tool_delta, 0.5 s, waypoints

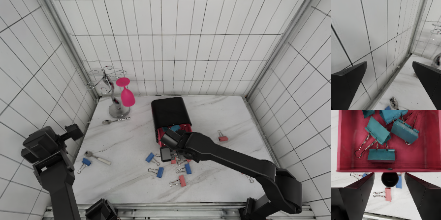R 66 644 282, -7 92 39, 99 0 16, 56. L -456 520 305, -59 31 74, 78 0 62, 86. Camera 802, 0 77 64, 100 0 0

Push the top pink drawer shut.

R527499511500501500502 L500500500500500500500
